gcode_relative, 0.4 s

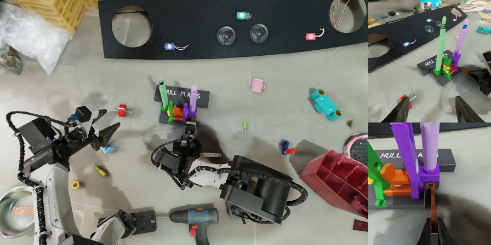R 292 -36 44, 84 -27 -48, -31 -95 0, 8. L 326 212 225, 58 -74 -34, -79 -61 0, 60. Camera 87 17 829, 30 -5 -95, -15 -99 0

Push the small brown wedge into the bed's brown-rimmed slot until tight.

T1 G91 G1 X5.3 Y-1.7 Z-0.2 A0.0 B0.0 C0.0 S0.0
T2 G91 G1 X0.0 Y0.0 Z0.0 A0.0 B0.0 C0.0 S60.0
